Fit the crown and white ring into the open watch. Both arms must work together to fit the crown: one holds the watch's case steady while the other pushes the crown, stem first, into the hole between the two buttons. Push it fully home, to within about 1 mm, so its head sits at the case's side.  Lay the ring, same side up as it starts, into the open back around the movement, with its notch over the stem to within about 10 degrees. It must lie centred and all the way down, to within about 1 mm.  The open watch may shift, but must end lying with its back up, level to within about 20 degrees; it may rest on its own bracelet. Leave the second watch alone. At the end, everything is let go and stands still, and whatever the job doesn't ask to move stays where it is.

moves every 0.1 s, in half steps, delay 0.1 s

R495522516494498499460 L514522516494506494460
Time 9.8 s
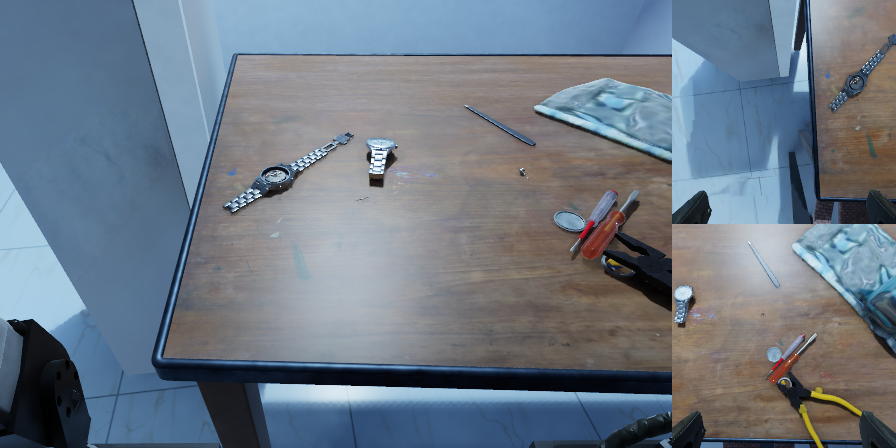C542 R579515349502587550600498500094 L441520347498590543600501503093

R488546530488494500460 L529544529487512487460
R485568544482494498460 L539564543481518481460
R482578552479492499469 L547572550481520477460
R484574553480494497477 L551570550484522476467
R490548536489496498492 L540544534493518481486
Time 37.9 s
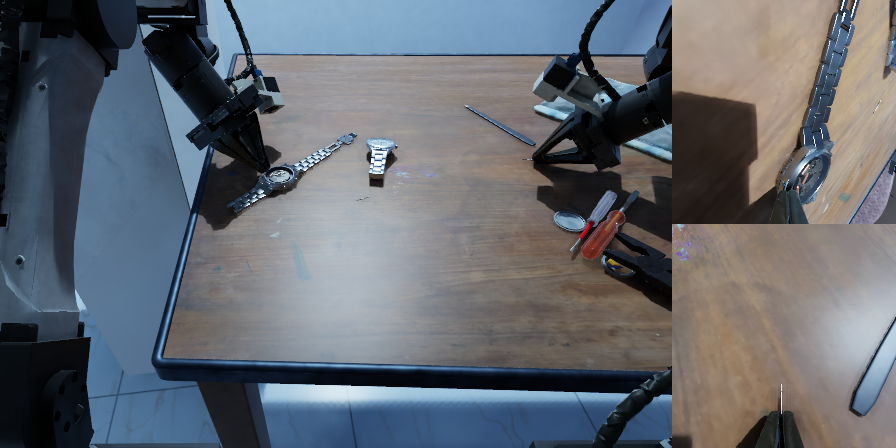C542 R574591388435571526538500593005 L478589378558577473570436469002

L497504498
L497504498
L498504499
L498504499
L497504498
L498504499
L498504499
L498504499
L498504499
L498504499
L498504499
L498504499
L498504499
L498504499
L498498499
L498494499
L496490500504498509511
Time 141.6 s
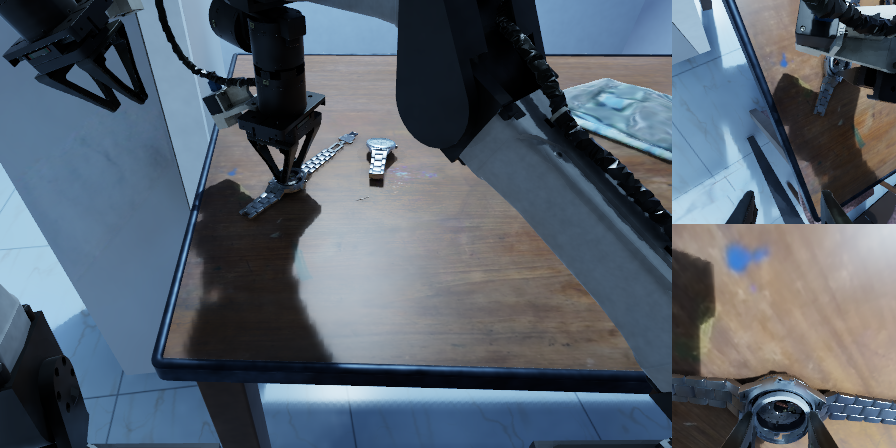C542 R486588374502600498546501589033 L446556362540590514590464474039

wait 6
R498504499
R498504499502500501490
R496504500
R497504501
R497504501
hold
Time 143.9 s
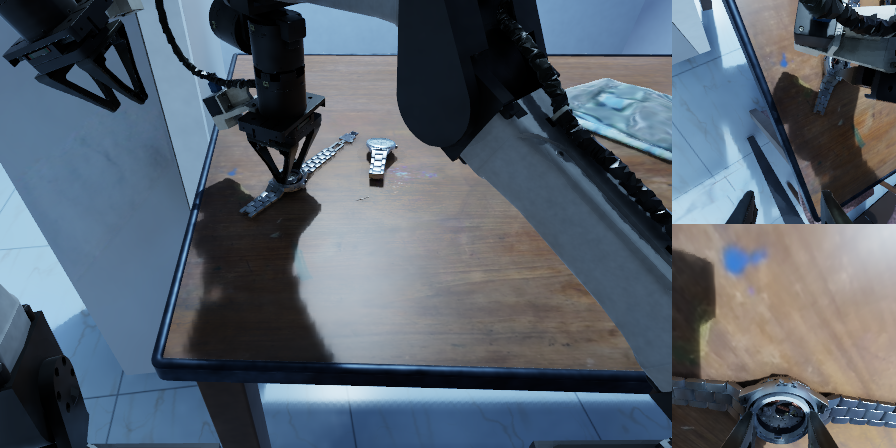C542 R486589374502600498546501589034 L446556362540590514590464474039

R500500500501500503508
hold
hold
hold
hold
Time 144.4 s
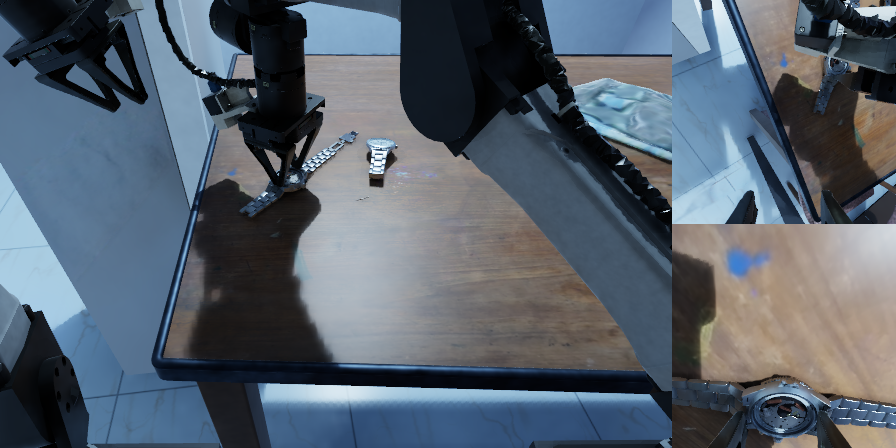C542 R486589374501600498546501589044 L446556362540590514590464474039

hold
R498496499
R498492499
R500480500
R500468500
R510452495
R524438484
R525444482
R518438490
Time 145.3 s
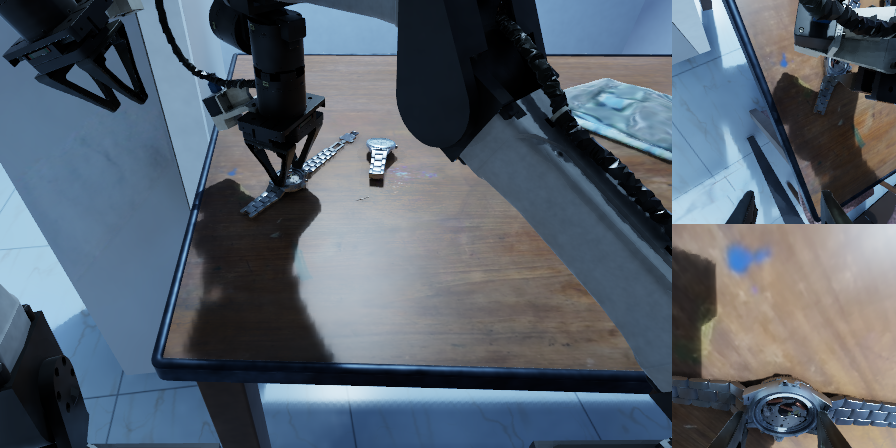C542 R487588373502600497546502589044 L446556362540590514590464474039

R504442500504498505500
R503444499507498504500
R502444501506498506500
R502448501506498506500
R502450501506498506500
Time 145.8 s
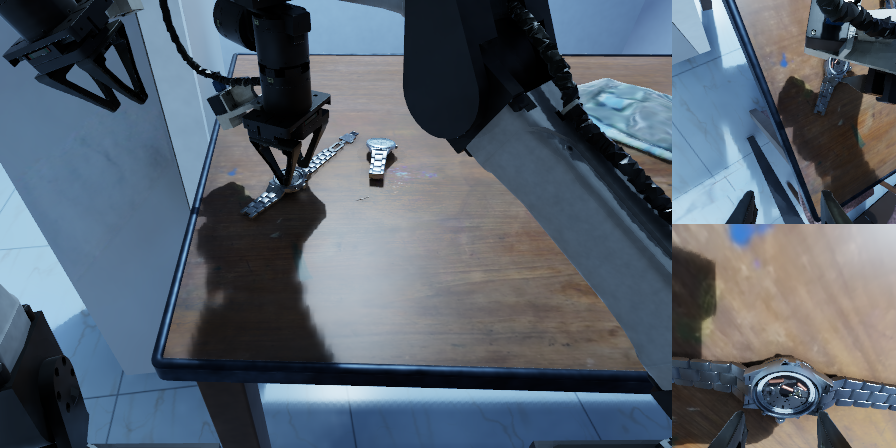C542 R488587373503600496547502588044 L446556362540590514590464474039

R500460500
R500478500
hold
R500510500
R499510502
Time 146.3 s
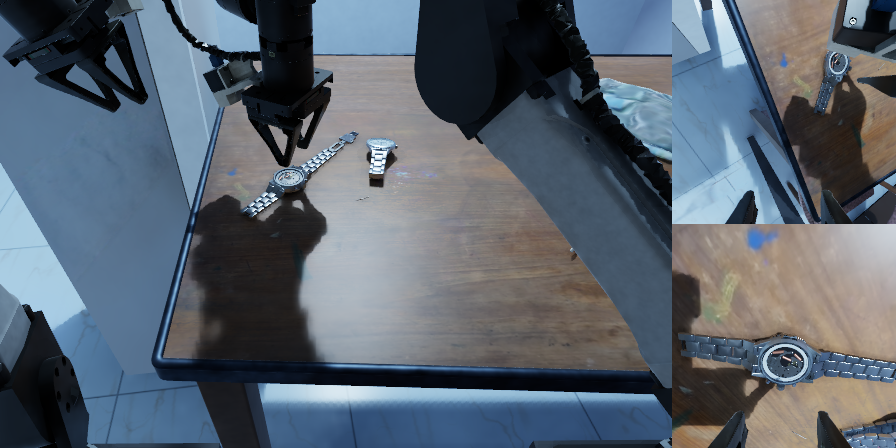C542 R488580373501600499546501589044 L446556362540590514590464474039

R499510502
R499510502
R497508501
R497508501
R497508501
R497508501
R497508501
R499508502
R500510500
R501510498
R501508498
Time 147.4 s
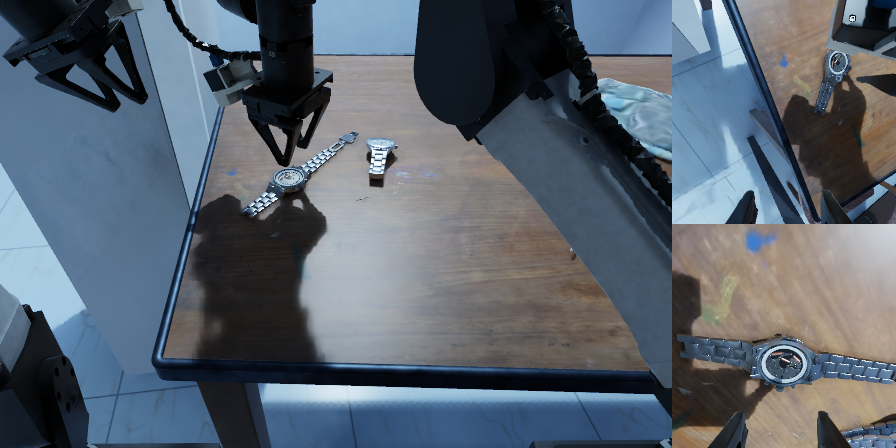C542 R488580373500600499546501589044 L446556362540590514590464474039

R501506498
R501506498
R502506497
R502506497
hold
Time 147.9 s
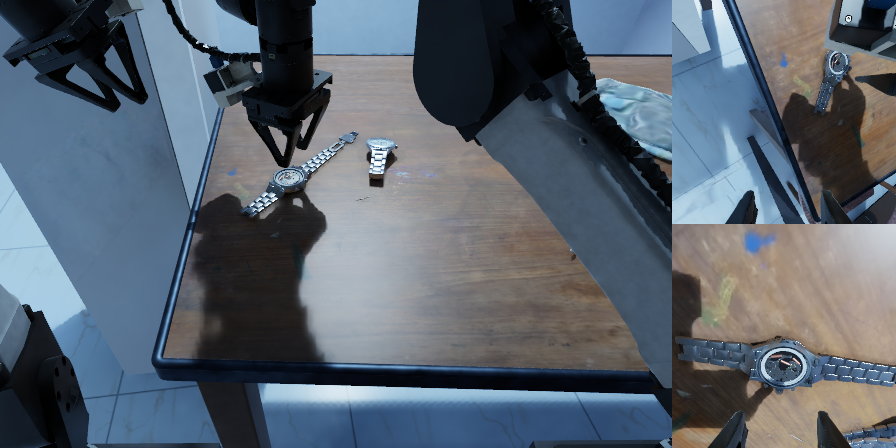C542 R488581373500600498546501589044 L446556362540590514590464474039

hold
R499494502
R499494502
R511476486
R526460469
R544428447
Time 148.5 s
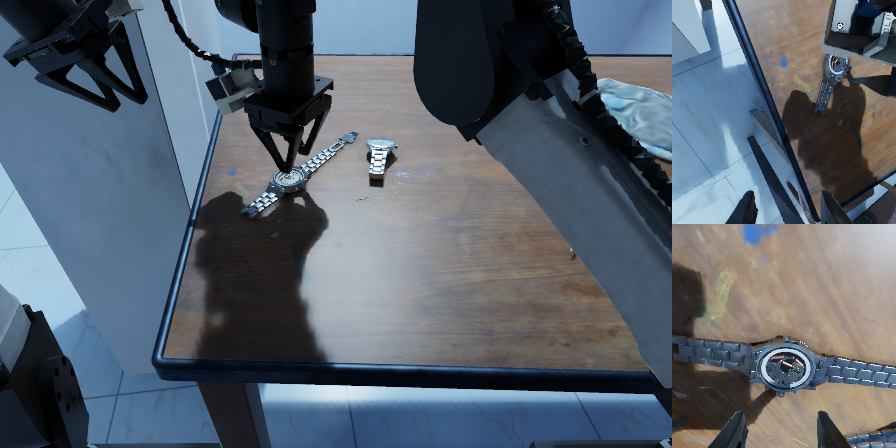C542 R490583371503600496546503589044 L446556362540590514590464474039

R549384443510500506500
R536372456516500512500
R530390467514500511500
R518434483510502506500
R511472490
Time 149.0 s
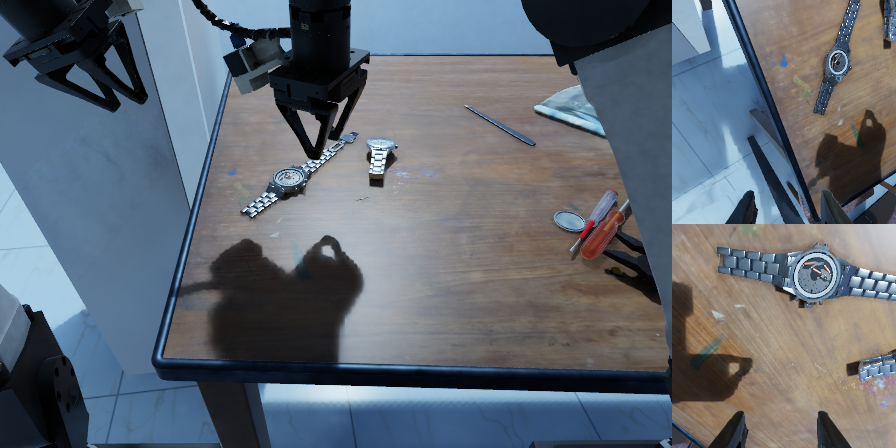C542 R499568361502600497546502589044 L446556362540590514590464474039

R506488494
R504486498
R503484499
R504482500
R503482502
R503484502
R502484501
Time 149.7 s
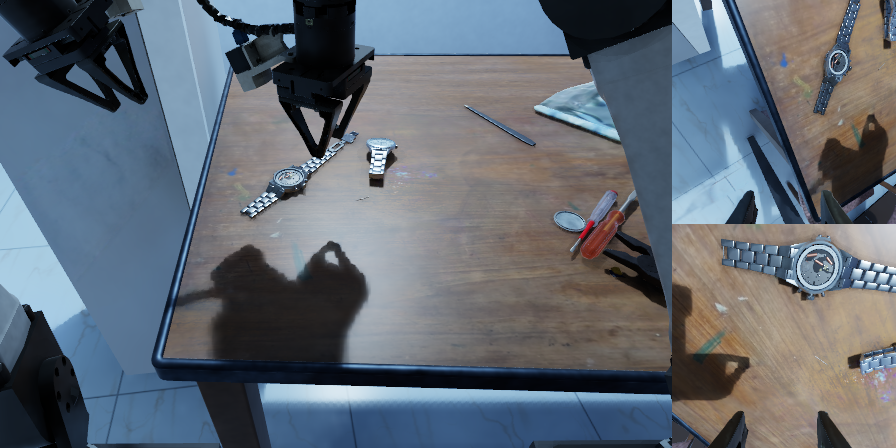C542 R499567360502600497546502589044 L446556362540590514590464474039

R503488499
R503494499
hold
R503504499
R501504498
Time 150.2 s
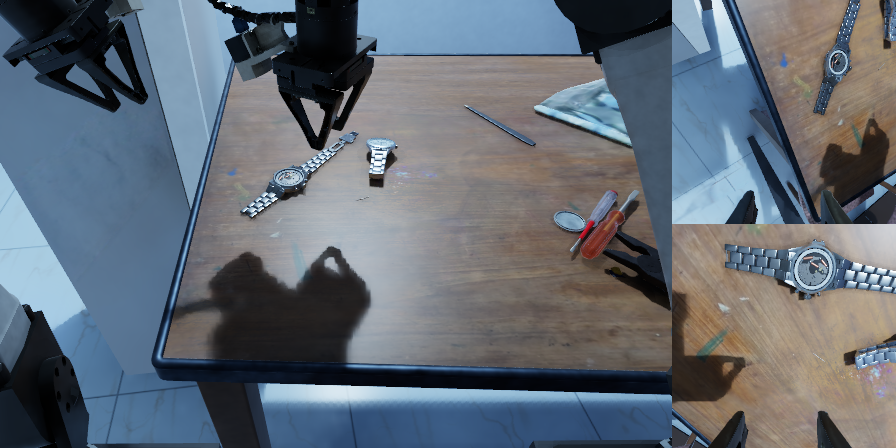C542 R499565360500600498546501589044 L446556362540590514590464474039

R501504498
R501504498
R502504501
hold
hold
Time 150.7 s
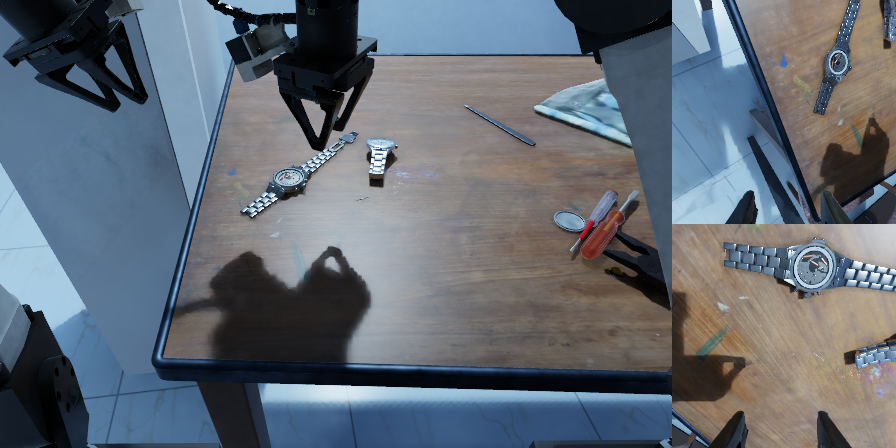C542 R500565360501600498546501589044 L446556362540590514590464474039

hold
hold
hold
hold
hold
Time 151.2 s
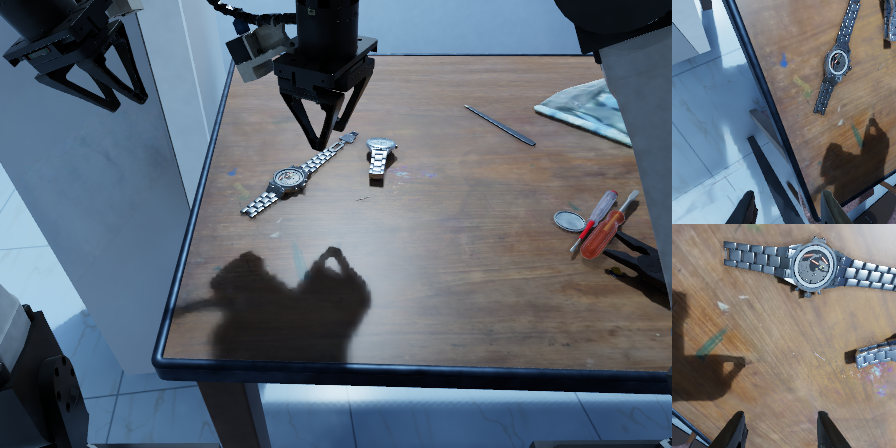C542 R500565360501600498546501589044 L446556362540590514590464474039

done
